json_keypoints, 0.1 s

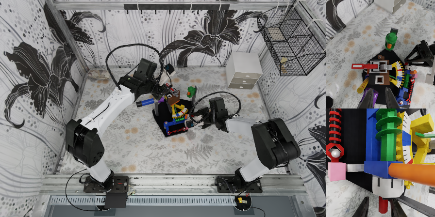R 334 -121 55, 45 56 -70, 73 22 65, 32. L 377 31 246, 42 -57 -71, -80 -60 0, 16. Camera -125 39 903, 52 1 -86, 0 -100 -1
{"right": {"points": [280.4, -188.7, 138.2, 315.2, -127.1, 37.9, 353.3, -115.9, 71.6]}, "left": {"points": [325.6, 99.2, 331.0, 362.2, 20.7, 246.1, 390.9, 42.2, 246.2]}}

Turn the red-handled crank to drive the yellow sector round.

{"right": {"points": [284.9, -185.6, 139.9, 321.6, -123.4, 40.6, 359.2, -112.9, 74.5]}, "left": {"points": [326.8, 101.5, 334.5, 363.1, 22.4, 250.0, 392.2, 43.9, 250.2]}}
